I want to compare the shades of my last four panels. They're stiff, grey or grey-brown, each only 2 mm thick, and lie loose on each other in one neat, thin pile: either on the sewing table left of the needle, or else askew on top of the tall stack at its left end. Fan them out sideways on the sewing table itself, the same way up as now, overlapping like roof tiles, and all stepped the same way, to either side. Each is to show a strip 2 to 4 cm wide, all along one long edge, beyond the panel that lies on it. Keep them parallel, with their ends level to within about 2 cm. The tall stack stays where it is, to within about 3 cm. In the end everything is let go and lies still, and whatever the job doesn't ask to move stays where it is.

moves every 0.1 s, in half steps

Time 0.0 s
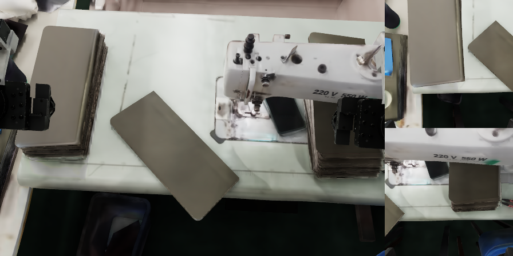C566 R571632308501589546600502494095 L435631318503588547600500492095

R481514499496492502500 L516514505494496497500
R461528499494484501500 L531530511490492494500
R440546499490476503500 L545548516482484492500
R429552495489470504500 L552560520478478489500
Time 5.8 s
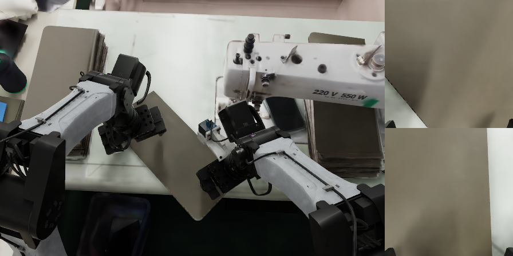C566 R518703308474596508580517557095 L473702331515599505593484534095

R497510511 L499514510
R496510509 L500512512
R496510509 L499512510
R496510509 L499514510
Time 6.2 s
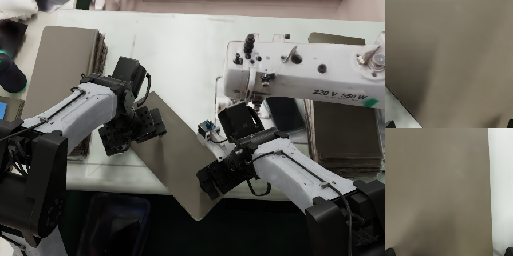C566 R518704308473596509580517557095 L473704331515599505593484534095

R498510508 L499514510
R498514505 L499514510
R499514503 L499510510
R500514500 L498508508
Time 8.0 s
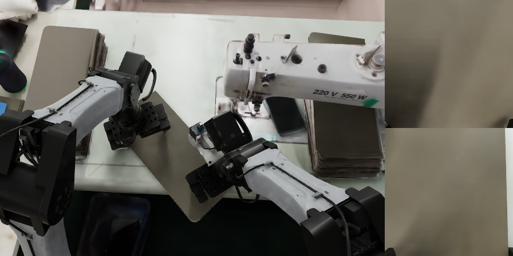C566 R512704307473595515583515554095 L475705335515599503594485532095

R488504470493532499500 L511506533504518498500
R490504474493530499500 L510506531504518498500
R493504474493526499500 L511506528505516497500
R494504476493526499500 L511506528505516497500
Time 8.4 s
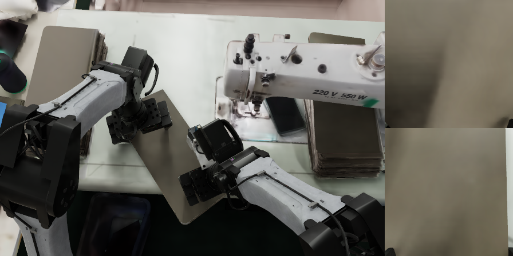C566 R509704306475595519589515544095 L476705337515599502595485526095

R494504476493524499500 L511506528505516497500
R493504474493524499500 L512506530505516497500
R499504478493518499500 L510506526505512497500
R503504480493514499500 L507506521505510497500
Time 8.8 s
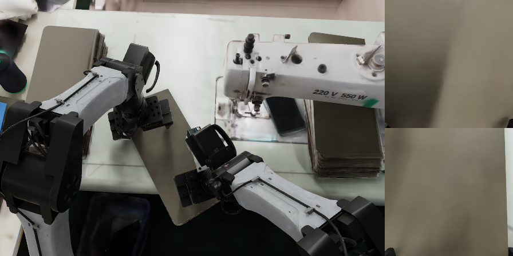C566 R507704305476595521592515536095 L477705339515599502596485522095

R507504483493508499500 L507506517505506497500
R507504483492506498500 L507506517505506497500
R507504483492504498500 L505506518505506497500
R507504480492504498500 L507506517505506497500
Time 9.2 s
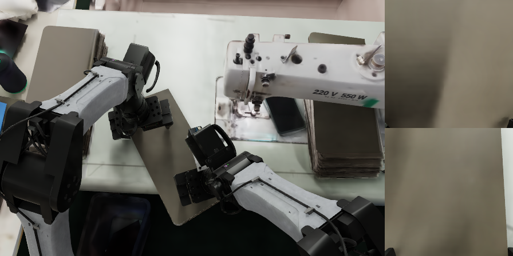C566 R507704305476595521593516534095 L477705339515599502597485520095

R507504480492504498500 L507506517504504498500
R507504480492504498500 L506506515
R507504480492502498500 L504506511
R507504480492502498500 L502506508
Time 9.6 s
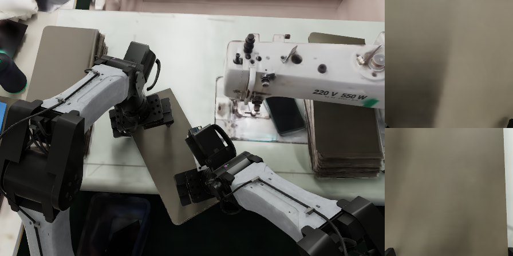C566 R507704305476595521593516534095 L477705340515599502597484520095

R507504480492502498500 L502506508
R508504482492502498500 L502506508
R507504483494502497500 L502506508
R507504485495502498500 L502506508
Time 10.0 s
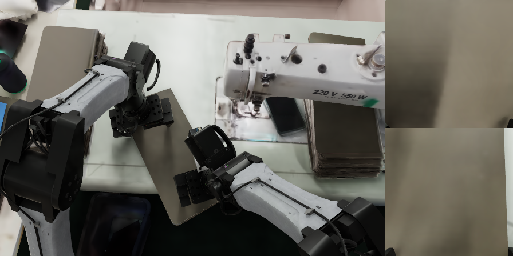C566 R507704304476595520593516533095 L477705340515599502597484519095

R507504487 L502506508
R507504492 L502506508
R506504494 L502506508
R504504495 L502506508
R498504492496508497500 L505506513502506499500
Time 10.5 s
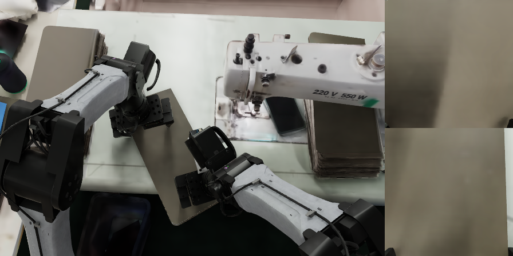C566 R508704303476595520593516533095 L477705340515599502597484519095

R492502489496516497500 L511506519502510499500
R485504485496522497500 L512506523502514499500
R482502487497526499500 L512506523502516499500
R479502491498530501500 L514506517501518497500
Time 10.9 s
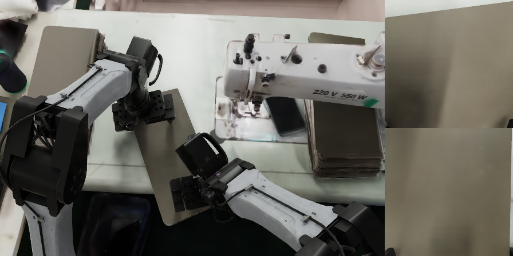C566 R506705299480596518596516524095 L479705344516599503598484514095

R477500499501532502500 L515506515499518498500
R473496513507532501500 L514506513499518498500
R470490523512532500500 L516506512497518499500
R467486532514532501500 L516508509498518501500
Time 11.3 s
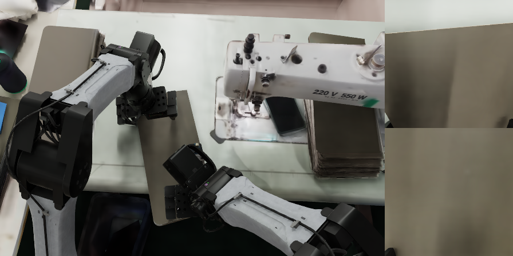C566 R503706294482597516598516511095 L481705347517599502598483506095

R465486535516534500500 L516508509498518501500
R466486537516532500500 L515508506498518501500
R470486537516530500500 L514508504497516499500
R475486538516526500500 L511508503497514499500
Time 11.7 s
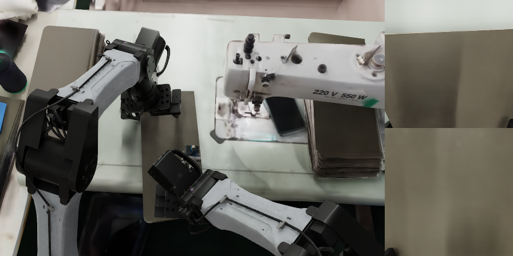C566 R498706294485597518599516498095 L483705349517599501599483499095

R477488538516524500500 L513508502496512500500
R475488538515524499500 L513508502496512500500
R474488539515522499500 L513508502496512500500
R480488538515516499500 L510508497497510499500
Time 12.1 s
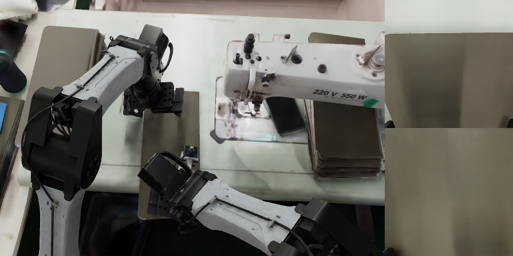C566 R496706294487597520598515489095 L485705350517599500598483494095

R488488536515512499500 L507508496498506501500
R492488536515508499500 L504510495
R492488536515504499500 L504508495
R492488536515502499500 L504508495
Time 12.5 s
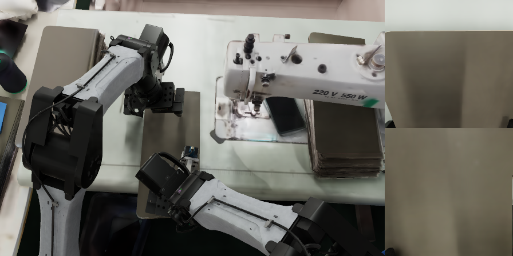C566 R496706294488597520598515485095 L485705350517599500598483493095

R492488536515502499500 L504508495
R492488532513502500500 L504508495
R491490525512500500500 L504508495
R492490518508500502500 L503508496
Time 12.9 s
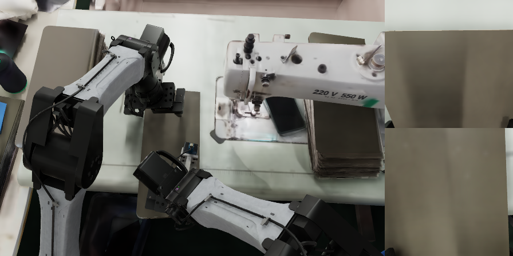C566 R496706297491597524598513485095 L485705350517599500598483492095

R492492511505500504500 L503508496
R490494508 L503508496
R491496505 L503508496
R492496502 L503508496
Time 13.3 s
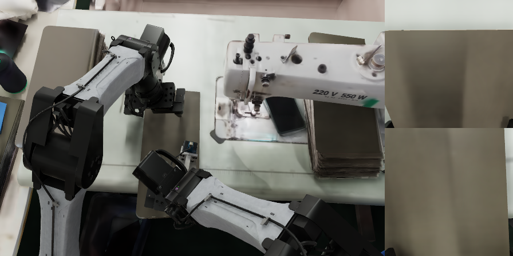C566 R495705298490596526598514485095 L485705350517599500598483492095

R494496501 L503508496
R496496500 L503508496
R496498500 L503508496
R497498499 L503508496
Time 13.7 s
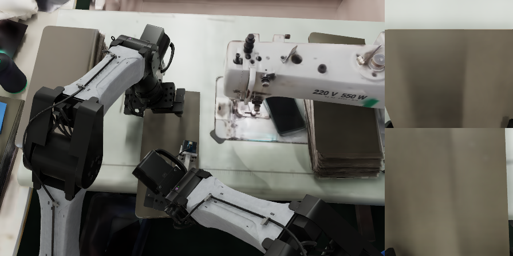C566 R495705298490596526598515485095 L485705350517599500598483492095

R497498499 L503508496
L503508496
R498498496 L503508496
L503508496
R505496497 L495506496
R512494498 L486504496
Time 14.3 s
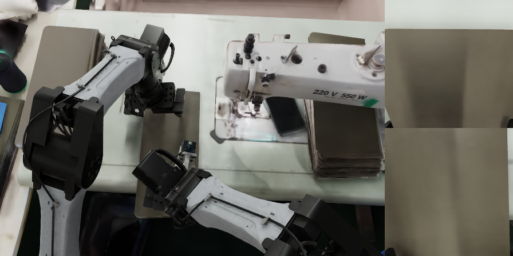C566 R495705298489596526598515486095 L485705350517599500598483492095

R515486499 L484496495
R519478497 L482486496
R520458496 L484464495
R522444490 L483442498
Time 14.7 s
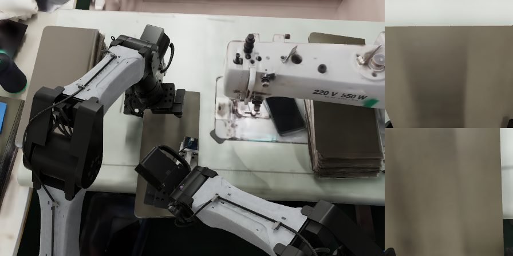C566 R495701299487595527597518486095 L485705349517599499598483490095

R530416497 L473398497
R540394503500500496500 L464362497
R551408518507498492473 L456352490
R558434527514496488473 L454350482
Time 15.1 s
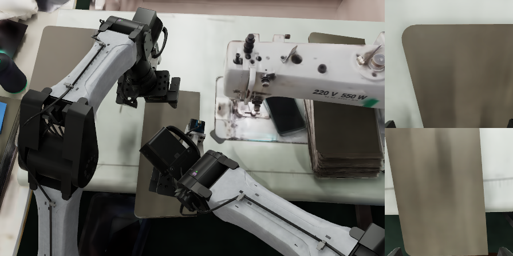C566 R498685302484593532597521487076 L482692351517599498598483490095

R563464532518496483486 L454354475
R561480542522496481473 L451366465507498501500
R555484550527496483473 L446374456511498503500
R550488555531496485485 L439378451514498504500
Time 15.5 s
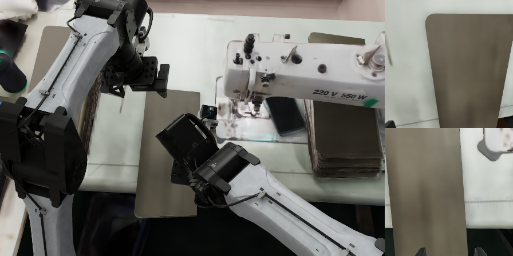C566 R505680309488591540598518490042 L477677349517598501598483490095

R535494540526496488500 L451406461511498503500
R533492544526496490473 L446418459513496507500
R532488551529496491473 L439426456514496508500
R540486560534498491486 L429418450518496508500
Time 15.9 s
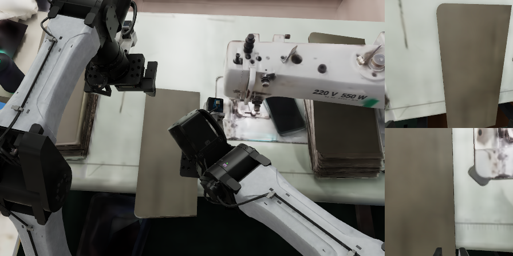C566 R509680315489586550599515495016 L471668344517598505598484490095

R530488547527498492500 L441422464518496508500
R518488529519498494500 L440420462523496508500
R509490516514500497500 L438426457523496508500
R509494509510502497500 L428424448524496510500
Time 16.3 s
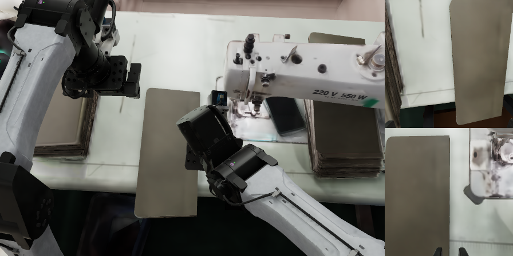C566 R511678320489582556599514498016 L464659338515598512598486489095

R512498505507502496500 L440432465523496508500
R511500503505502497500 L441430464525496509500
R510500501 L440436457524496510500
R507498501 L427434449526496511500
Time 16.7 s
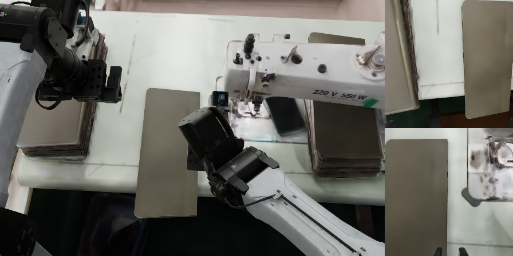C566 R512678320491581558599513498016 L456652333513597520599489490095

R504498503 L440438462524496510500
L442436461525496509500
L441438459525496509500
L435438451526496511500
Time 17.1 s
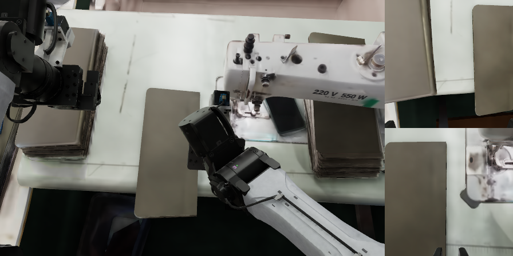C566 R512678320491580559599513498016 L449645328510595530599492490095

L443442458524496510500
L454446461523498508500
L461456467518498508500
L461462467515498507500
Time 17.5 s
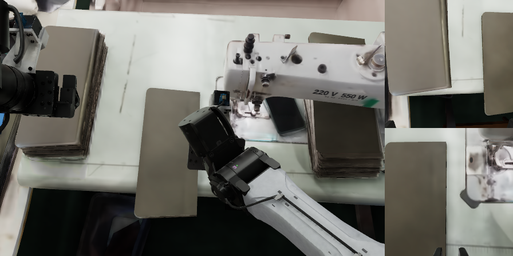C566 R512678320491580559599513498016 L442639324507592538599496491095

L466462466515498507500
L471464468515498506500
L477468470512498505500
L480472472511498503500
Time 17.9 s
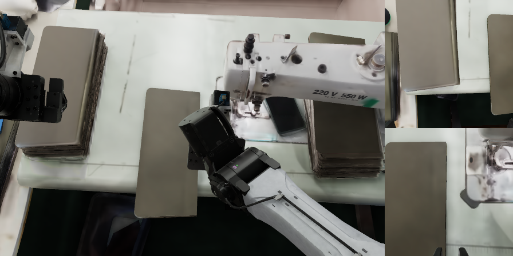C566 R512678320491580559599513497016 L438636322505591541600498491095

L483472473511498503500
L484470475513498502500
L486470474513498502500
L489474476511498503500
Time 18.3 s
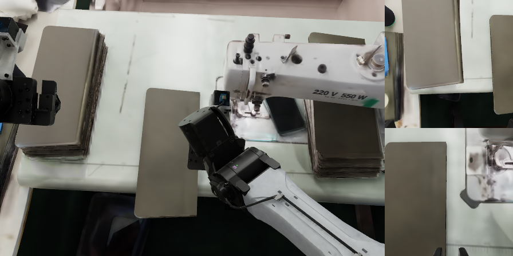C566 R512678320491580559599513497016 L436634320504590543600499491095

L493478479510498501500
L495480482508498502500
L495482482507498501500
L495480482507496501500
